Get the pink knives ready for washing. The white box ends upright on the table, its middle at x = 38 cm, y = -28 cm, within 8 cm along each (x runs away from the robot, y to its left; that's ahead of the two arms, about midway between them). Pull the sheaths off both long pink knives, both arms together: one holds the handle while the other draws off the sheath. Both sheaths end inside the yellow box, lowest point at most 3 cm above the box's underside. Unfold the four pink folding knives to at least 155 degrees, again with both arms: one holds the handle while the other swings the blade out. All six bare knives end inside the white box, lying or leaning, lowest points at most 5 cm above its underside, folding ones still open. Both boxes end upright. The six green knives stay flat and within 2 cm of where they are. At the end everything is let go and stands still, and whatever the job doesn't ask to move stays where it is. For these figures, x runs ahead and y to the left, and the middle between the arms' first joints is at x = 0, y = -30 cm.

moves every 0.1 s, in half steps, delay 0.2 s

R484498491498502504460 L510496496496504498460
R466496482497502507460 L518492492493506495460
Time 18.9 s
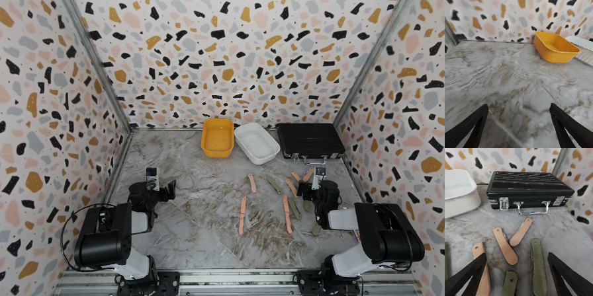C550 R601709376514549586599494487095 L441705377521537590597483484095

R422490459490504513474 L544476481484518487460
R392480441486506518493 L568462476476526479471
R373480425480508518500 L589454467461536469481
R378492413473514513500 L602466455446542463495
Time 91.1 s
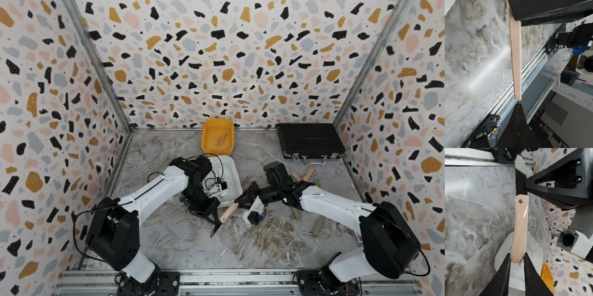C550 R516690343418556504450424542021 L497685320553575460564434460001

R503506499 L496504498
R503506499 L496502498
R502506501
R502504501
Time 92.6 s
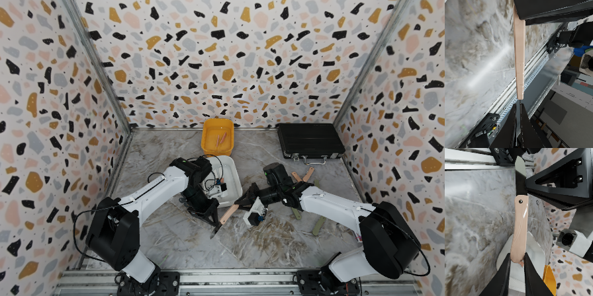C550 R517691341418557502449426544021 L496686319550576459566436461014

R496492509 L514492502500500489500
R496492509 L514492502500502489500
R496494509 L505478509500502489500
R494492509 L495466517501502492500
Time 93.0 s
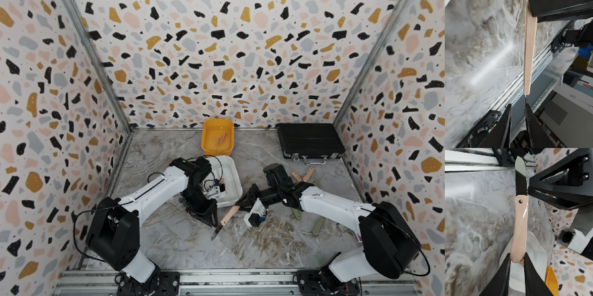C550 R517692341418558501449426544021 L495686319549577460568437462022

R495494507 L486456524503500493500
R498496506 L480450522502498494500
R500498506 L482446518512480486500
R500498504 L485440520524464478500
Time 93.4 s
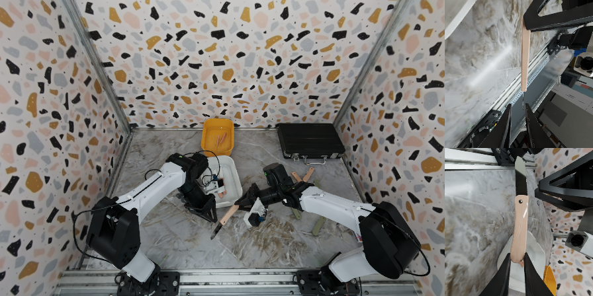C550 R516691342418557502449425543021 L494682323552576461567436462022

L494442519544454466500
L506442522559452457500
R500500506491508496490 L516452530571456453500
R498500510483514493490 L521456543577458454500
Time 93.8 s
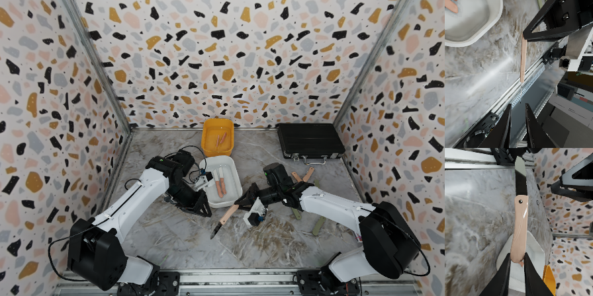C550 R516691342418557503450425543021 L490676324563575481567434466022

R495500517466530488490 L525450556583456454500
R494502526453542483490 L523442561589454456500
R491504527440556478490 L522430563583444454500
R493508527433566473490 L518418568577434449500
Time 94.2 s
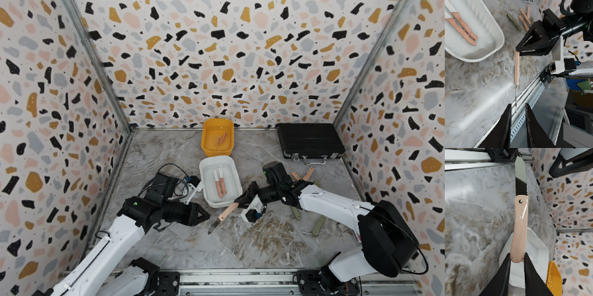C550 R516691344420559505452431554021 L490676323577561518562435457022

R496512526432574470490 L511410569559426440500
R499516528430580469490 L503402568545422432500
R502518527433586468490 L494404562531432435500
R504520528437590470490 L486404555522444440500
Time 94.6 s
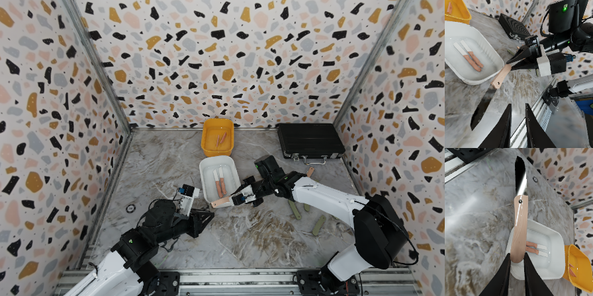C550 R514690349428568509464451579021 L494675325579540547561439450022

R507518526443592470490 L484412543520458452500
R508516529447596472490 L485426531517472464500
R507514531453598472490 L491442516514484476500
R507514531457600474490 L494452510512490481500
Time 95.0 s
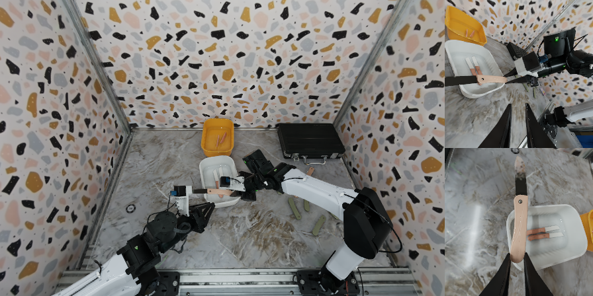C550 R512692354445582515502483599021 L494669332570519569559429461022

R509514530463602474490 L495458507511494483500
R512514529467604476490 L498458506510494485500
R514514529470606477490 L498464504510496487500
R514512529476608479490 L499474502507498492500
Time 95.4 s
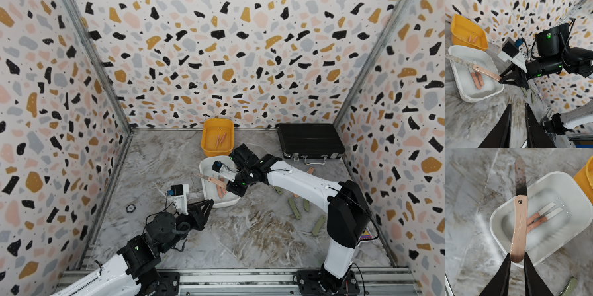C550 R510692359461590519541498591021 L493667333567516572557427462022

R515510528482606480490 L500482500505500493500
R516510524486602481490 L500490500
R517508516492582484490
R522508509495566487490
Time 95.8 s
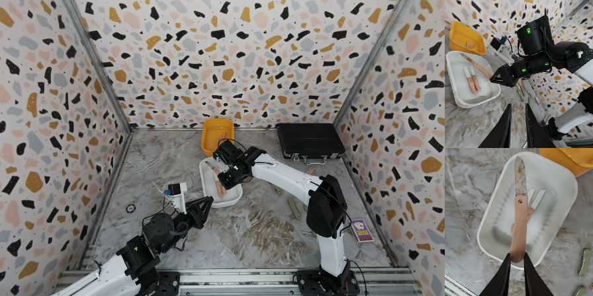C550 R507693365481595523584503555021 L493662334567509574554426460022

R525506502496542488490 L503504499
R520502498498524488490 L503504499
R514502497499510491490 L503504499
R510502497501504492490
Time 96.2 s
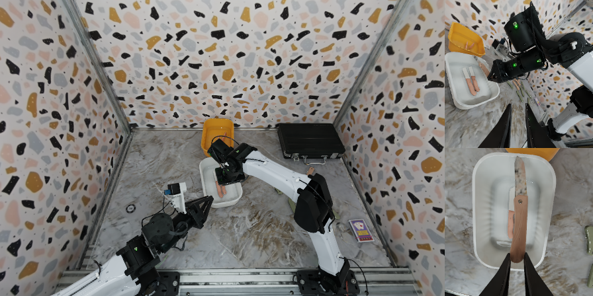C550 R507694368491597524596502528021 L493662334567508574553426460022

R508502497501500492490
R508502497501500492490
R507502499501500492490
hold
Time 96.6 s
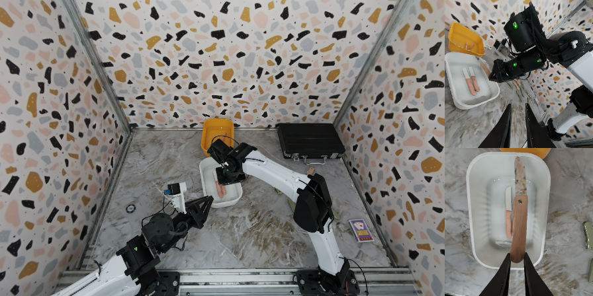C550 R509694368494597524597500523021 L493662334567508574553426460022

hold
hold
hold
hold
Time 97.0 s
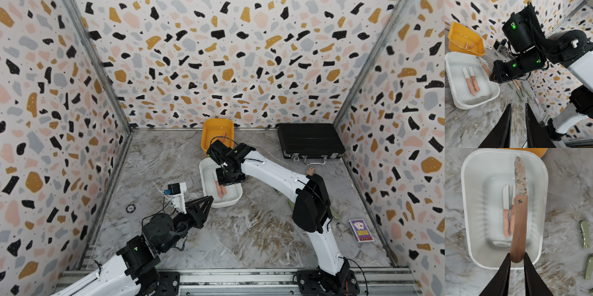C550 R509694367497597525597497523021 L493662334567508574553426460022

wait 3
R497516497
R498530495497500501490
R497554490
R500572489
R497576492
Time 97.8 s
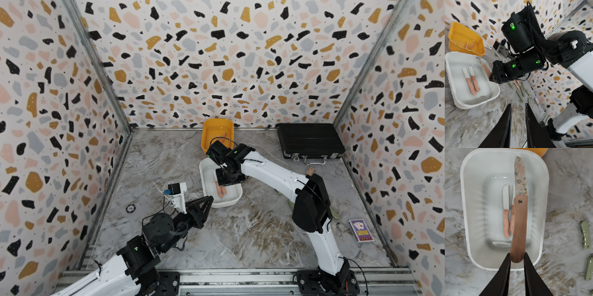C550 R509696367498597525597497523021 L493662334567508574554426460022

R492570499501502507490
R488554504503502508490
R490546504503502508490
R490530504501500507490
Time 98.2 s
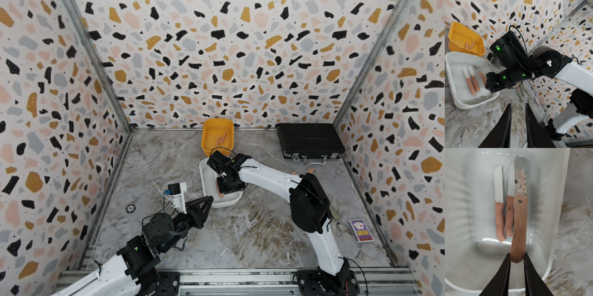C550 R511707365500597522597495523021 L493662334567508574554426460022

R494522500
R496514498498500504514
R500514496497500501512
R500514494497500501511
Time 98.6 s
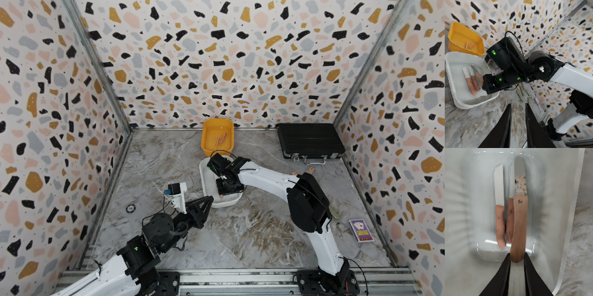C550 R509710366498597524597497522021 L493662334567508574554426460022

R500514494
R501514492
R500508494
R500504496
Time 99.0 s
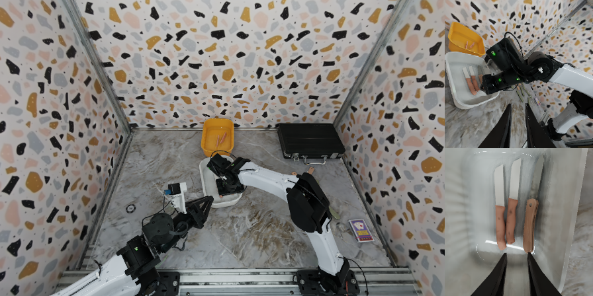C550 R509711366497597524597497522032 L493662334567508574554426460022

hold
hold
hold
R500482500 L508506512496500505500
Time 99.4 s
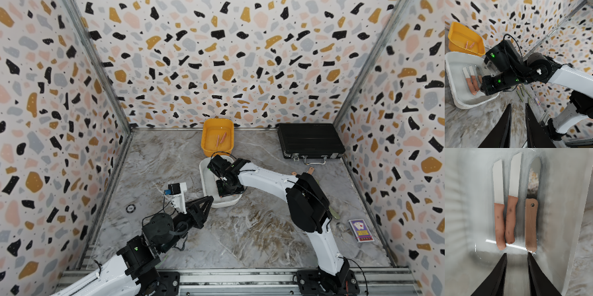C550 R509712366497597523597497522032 L493662334567508574554426460022

R500466500 L519510523494500509500
R509422499 L546518551487500516500
R518380499504496502500 L566508577484498519500
R559370494508488501517 L564488576488498513500
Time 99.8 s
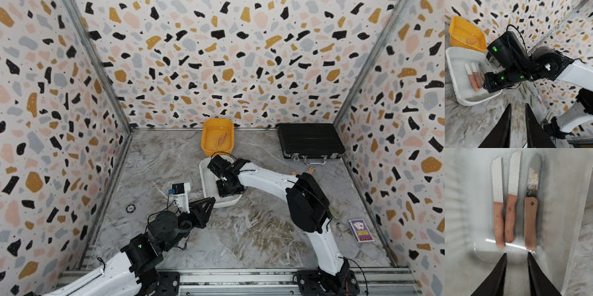C550 R510712365498597523597497522032 L495666335567514573556427462022

R604372484513480499517 L552476562493500506500
R642406476518474499509 L525464534
R655444479520472498500 L511456522507500492500
R651480484525472497500 L504466512507500494500
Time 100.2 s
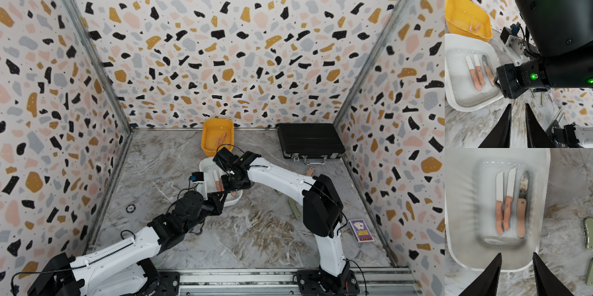C550 R518698363496597525596497527049 L505674345563535570568432473022

R639492492528470501500 L500470511507498494500
R635492497531472504500 L501470509507498494500
R633484502534476507500 L500470511509498495500
R630482503535480510500 L501470509507498494500
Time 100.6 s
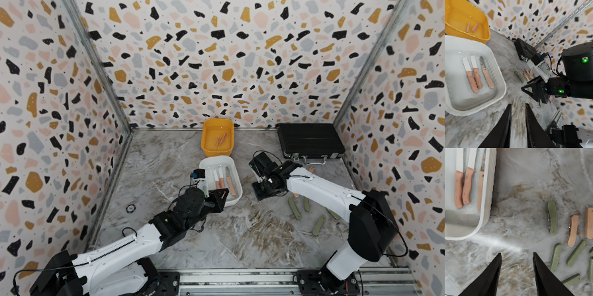C550 R546698356497596529593492536049 L506673346564534569567431473022

R629486501534484512500 L501476507506498496500
R626502508527490513500 L500484504
R622518518520494515500 L499494502
R584544543505492513500
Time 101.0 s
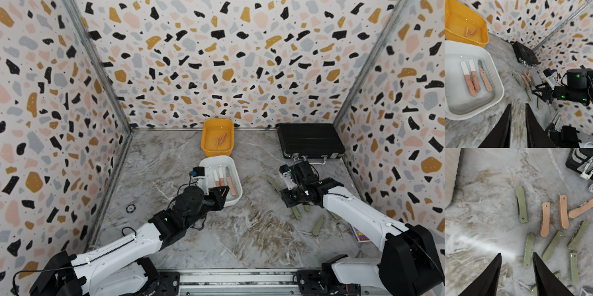C550 R572701353493592539593492536049 L506670347564531570565430471022

R550564563496488509500
R510558567493482506500
R496532563498486504500
R496486559512490503500
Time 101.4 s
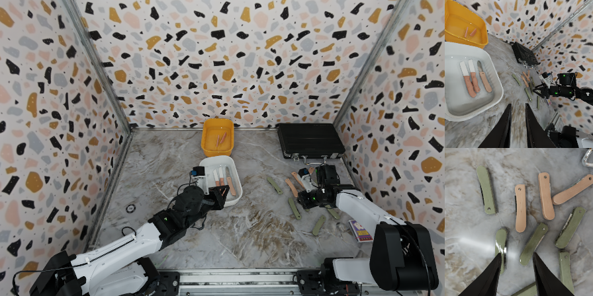C550 R588713355490594533595499532049 L506669347564531570565430471022

R497470549516494502500
R500472532514496503500
R499478523510496502500
R500478522510496502500
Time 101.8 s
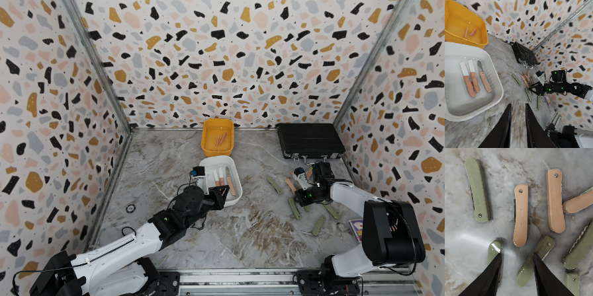C550 R587717360488594531594501535049 L506669347564531570565430471022

R500478522510496502500
R501480520508498501500
R501484513506498500500
R501490507
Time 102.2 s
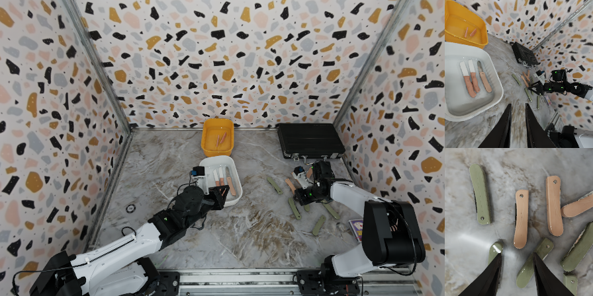C550 R587716361487594532593501537049 L506669347564531570565430471022

R502496501
hold
hold
hold
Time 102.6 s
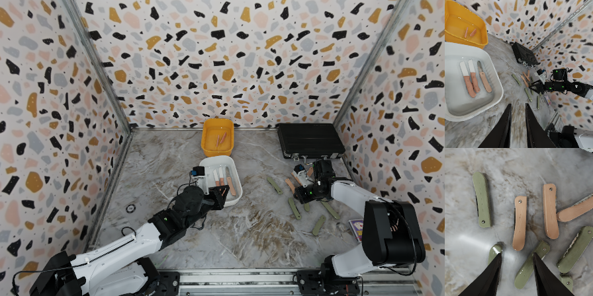C550 R587714362486593534593500538049 L506669347564530570565430471022

R498512506502500501485
R496526509502496501485
R496538509500496500491
R496552500
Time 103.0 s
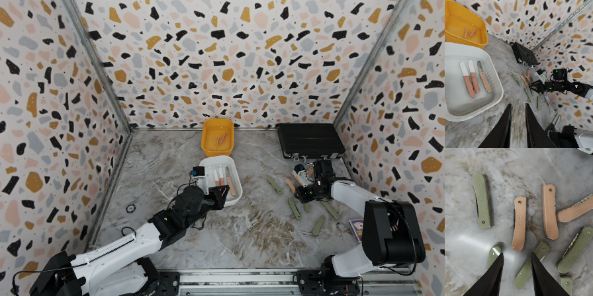C550 R587714363486593534593500538042 L506669347564530570565430471022

R497548492494498500500
R497536486493500501500
R499526487
R497526486493500501500
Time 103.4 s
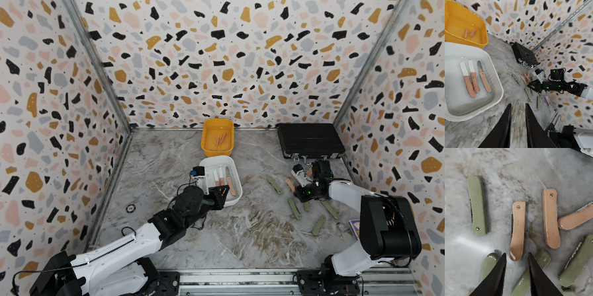C550 R587717366486592537592499539034 L506669347564530570565430471022

R498526484493500501500
R499526482491500501500
R499524482491500501500
R498516488
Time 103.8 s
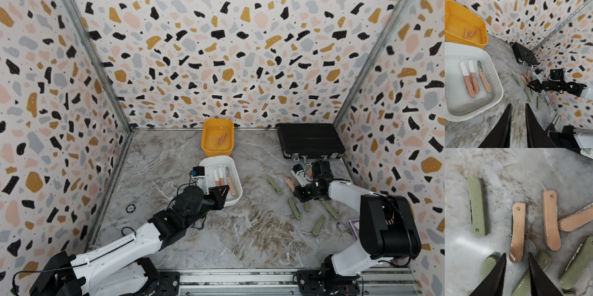C550 R587718366485592537592499539034 L506669347564530570565430471022

R499508493
R500504496
hold
hold
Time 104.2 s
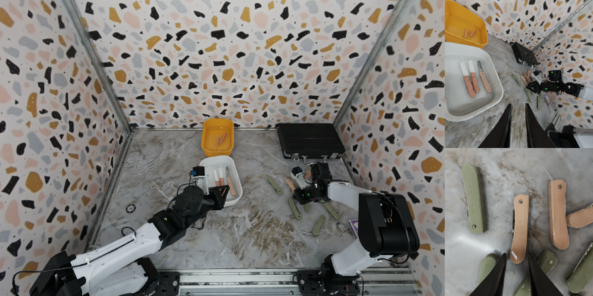C550 R587720364485593534592500539034 L506669347564530570565430471022

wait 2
R500500500500500500466
R500500500500500500466
R500500500500500500480
R500500500500500500480
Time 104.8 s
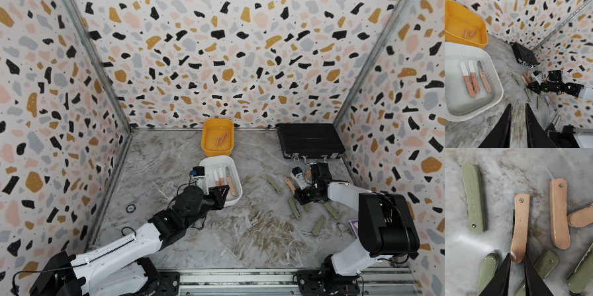C550 R587721364485593534592501539021 L506669347564530570565430471022

R500500500500500500480
R500484496503500499490
R501468492504500500490
R485428479513498505490
R472388469520496508490
R429376462527490519490
R391388460525484530490
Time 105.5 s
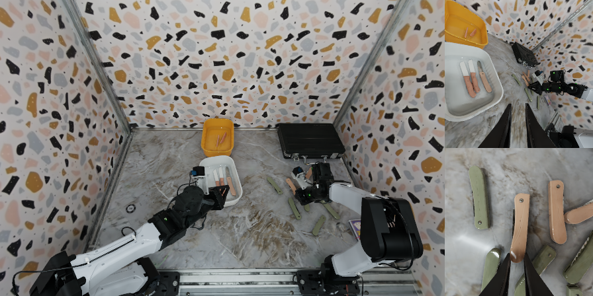C550 R586716362484592537592500539021 L506669347564530570565430471022

R358424455521476539490
R349444458519474544490
R345448467523474548490
R341434483531476551490
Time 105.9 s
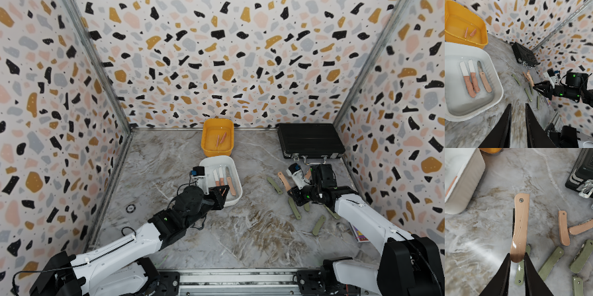C550 R570700356468582547587505550021 L506669347564530570565430471022

R338420494538478554490
R336408500541480558490
R343404503540484560490 L506506511
R349402505536488560490 L514512523
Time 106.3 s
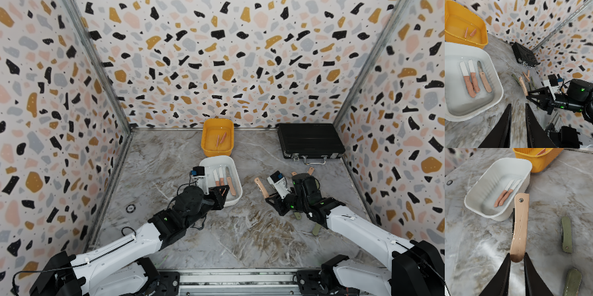C550 R545697349444570545574518564021 L506669347564530570565430471022

R383414511529496551490 L521516534
R416420515524502542490 L527512539
R456430523519508532490 L525494530506504496500
R478444521517508522490 L521478517507504492500
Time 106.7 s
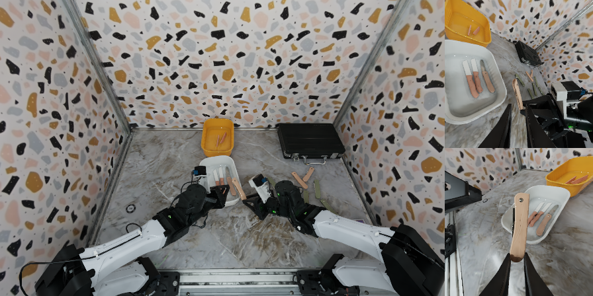C550 R523691346426551544562526574021 L507674351562534571568431474022

R490456520514508514490 L517472507507504492500
R494464515511506511490 L513474505507504494500
R495470511510506508490 L512480503506504496500
R494472510510504508490 L512482503504504495500
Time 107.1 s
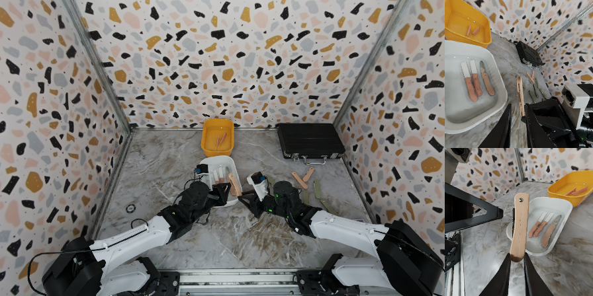C550 R519687347423543547561528574021 L508674353562534571568431474022

R494474509508504507490 L510486502504504495500
R497480507507502505490 L508492501
R498486504
R499490502
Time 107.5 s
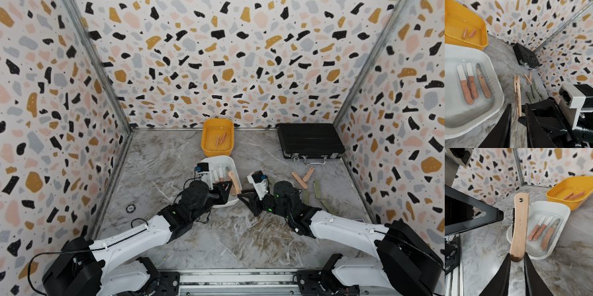C550 R519685348423540549561527574021 L509672353563530571566430471022

R498494499
R498494499
R498494499
R500494500
R500494500
R500494500
R500494500
R500496500
hold
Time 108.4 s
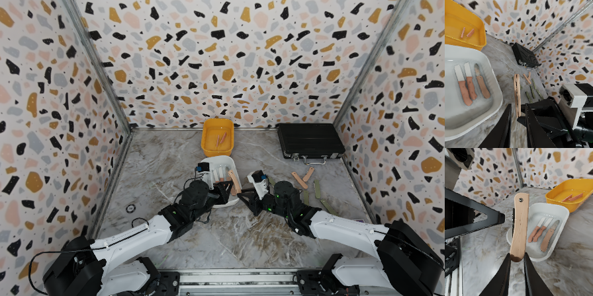C550 R518684348423539550561527574021 L510672353564530571565430471022

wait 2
L502504505
L508506512
L510508517498500499500
L514504519
L510496513
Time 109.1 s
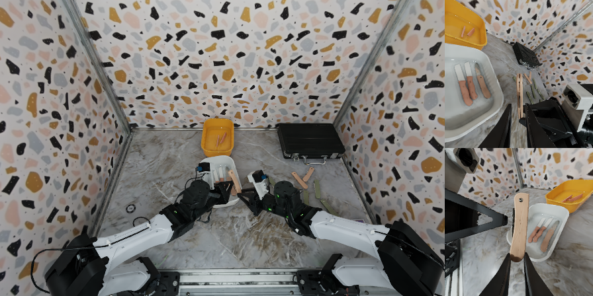C550 R518684348423539550561527574021 L510673354564531570566430471022

L507492505
L504488502
L502490501
L502492501
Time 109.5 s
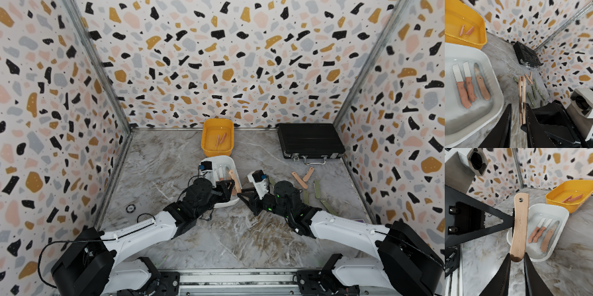C550 R518684349422538550561527574021 L511675356564532570566430472022

L502492501
L500494500
L500494500
hold
hold
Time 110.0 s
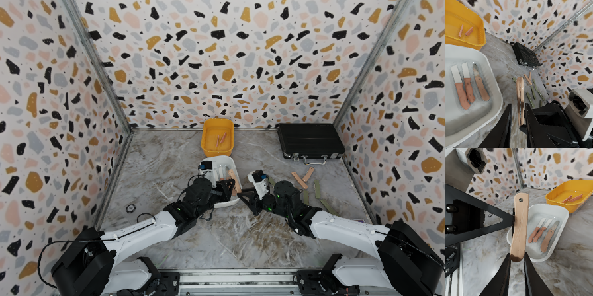C550 R518684349422538550561527574021 L512674356564531570565430471022

hold
L500498500498500499486
L502500501498500499486
L504502502498500499493
L505506504
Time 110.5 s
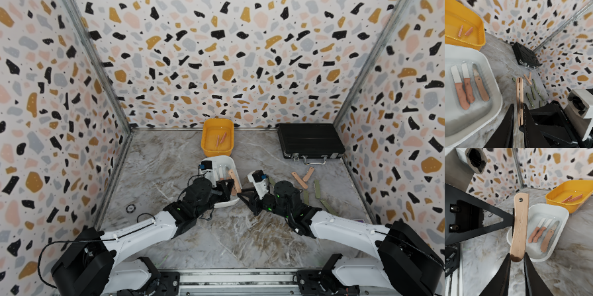C550 R518684349422538550561527574021 L512673356564531570565430471010

L505508504
L505508504
L502510501497500501495
L502510501497500501495
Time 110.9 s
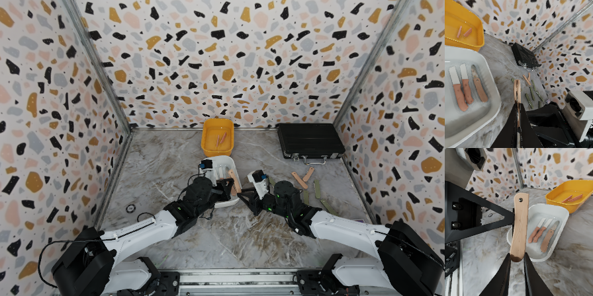C550 R518684349423538550561527574021 L512673357564530570565429471005

L504508500
L503508499
L503508499
R500502500504496500490 L500508494495504502500
R503504499508492497490 L498508488492506503500
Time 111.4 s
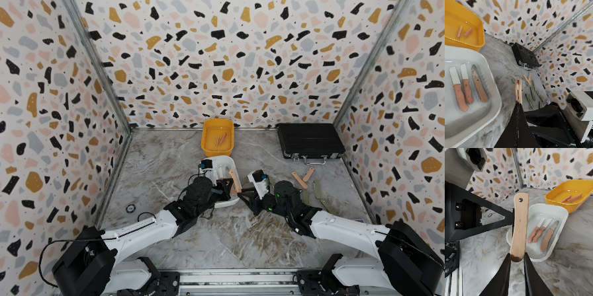C550 R519684349423539550562527574021 L512673357564530570565430471001

R504508495519482495490 L493508475486514507500
R506514490528472490490 L489508463480520511500
R508522486543460485490 L481514445472532517500
R509526484552450483490 L475518434466540521500
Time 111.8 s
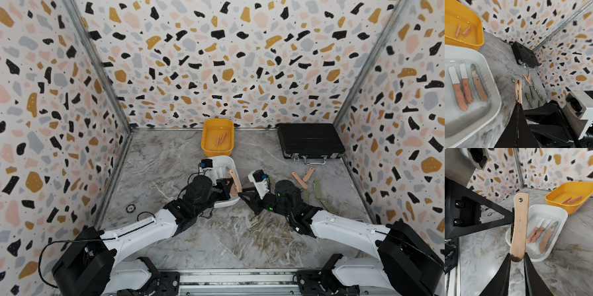C550 R519684349422538549560523577021 L512673356566532568565429471001

R509530484560444479490 L473524424460546525500
R507530483564440476490 L472528415457550526500
R504530480567438473490 L470532410455552527500
R499528476568436471490 L468538405454554529500
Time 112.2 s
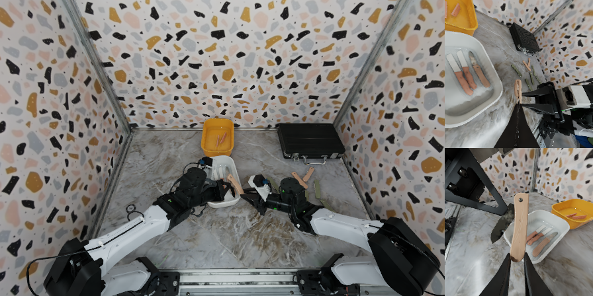C550 R522686350415535540542499591021 L509673350573546551565431469001

R495524476569434470490 L468538405454554529500
R491522475567434469490 L468542405452554528500
R486524466566434466490 L467550400449554529500
R482524460564434464490 L464556397447554530500
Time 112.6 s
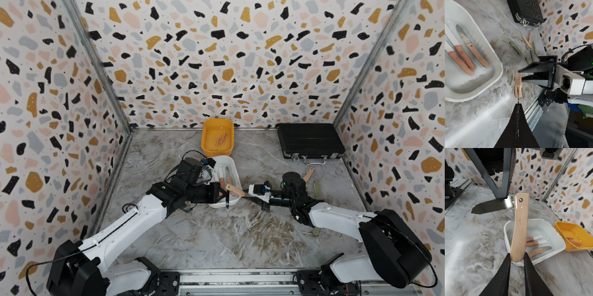C550 R523688350411535528515464592021 L505674342575562524566433466001

R476522453564432464490 L465558395447554530500
R471518449563432463490 L462556396449554531500
R466516445554436468490 L462552402452550528500
R466512445546442471490 L465546412457544526500
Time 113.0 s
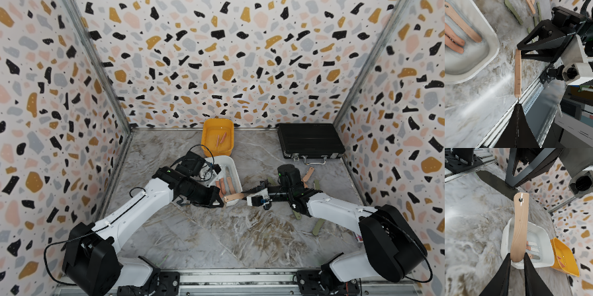C550 R522690350412545517482436574021 L502679332569572493566434463001

R471510454532454481490 L470536430468534521500
R478506459521464487490 L474526442476526516500
R486504466509474495490 L479518457482516512500
R489504469501482498490 L481512466487512510500
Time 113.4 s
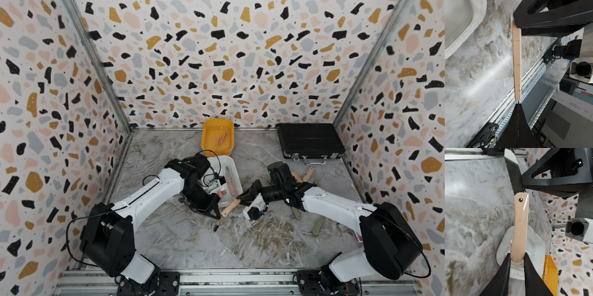C550 R518691346418556510456425549021 L499684324558575469565434462001

R492504473496486500490 L483508472490508509500
R493504475493488501490 L483506472490508509500
R493504475491488501490 L485506474490506509500
R493504475491488501490 L485506474490506509500
